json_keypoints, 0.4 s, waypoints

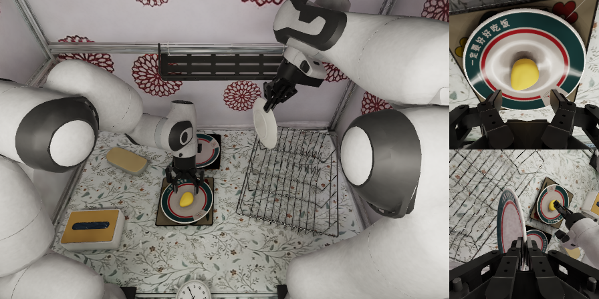R 496 -200 365, -14 39 -91, -38 83 41, 5. L 363 83 83, -41 4 -91, -12 -99 2, 64. Camera -130 -54 903, 64 0 -77, -1 -100 0
{"right": {"points": [513.1, -246.6, 474.4, 501.1, -210.5, 360.0, 491.7, -190.0, 370.1]}, "left": {"points": [412.2, 78.9, 192.7, 357.8, 41.3, 84.0, 368.1, 125.0, 82.7]}}

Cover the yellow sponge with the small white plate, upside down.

{"right": {"points": [513.3, -246.4, 474.3, 500.5, -208.3, 360.7, 492.9, -191.5, 369.0]}, "left": {"points": [429.5, 118.4, 219.4, 380.6, 45.8, 127.1, 385.2, 125.6, 100.4]}}
